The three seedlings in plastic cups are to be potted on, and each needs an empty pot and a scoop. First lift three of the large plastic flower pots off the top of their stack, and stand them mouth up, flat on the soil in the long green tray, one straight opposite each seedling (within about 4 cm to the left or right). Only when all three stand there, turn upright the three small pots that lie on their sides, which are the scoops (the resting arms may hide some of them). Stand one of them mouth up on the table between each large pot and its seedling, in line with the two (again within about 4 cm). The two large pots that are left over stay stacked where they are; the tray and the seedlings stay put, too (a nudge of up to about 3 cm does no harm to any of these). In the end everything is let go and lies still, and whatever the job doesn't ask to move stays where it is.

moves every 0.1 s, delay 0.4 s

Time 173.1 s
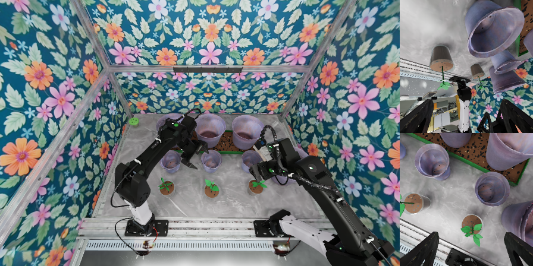C551 R568660330479586547591499542090 L504674345556581484558475578090

done
